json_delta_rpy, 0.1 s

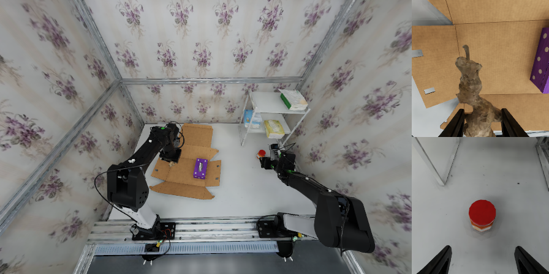R 355 -335 80, 77 1 -63, 1 -100 0, 75. L 318 235 129, 2 1 -100, -20 -98 -1, 42. Camera -56 59 788, 64 -1 -77, -2 -100 1

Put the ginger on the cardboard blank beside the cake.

{"right": {"position": {"x": 3.0, "y": 0.1, "z": -1.7}, "rotation": {"roll": 0.0, "pitch": -0.7, "yaw": -0.2}}, "left": {"position": {"x": -0.4, "y": -16.2, "z": -9.7}, "rotation": {"roll": 0.0, "pitch": 0.4, "yaw": -0.2}, "grip": 0.39}}
